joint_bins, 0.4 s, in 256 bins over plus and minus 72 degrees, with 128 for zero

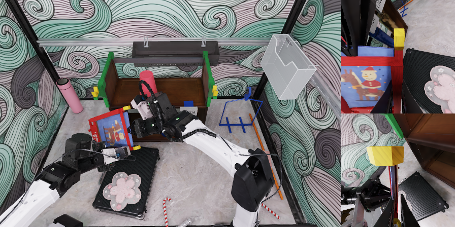R joints 44 102 92 -29 -28 24, 311 94 281, 21 82 -54, 61 -54 -58, 14. L joints -23 52 40 -23 14 58, 260 147 214, 63 -53 -57, -75 -23 -62, 17. Camera -127 -54 880, 65 0 -76, -1 -100 -1

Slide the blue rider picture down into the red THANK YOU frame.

126 125 127 122 127 126 36 123 126 126 132 119 123 0
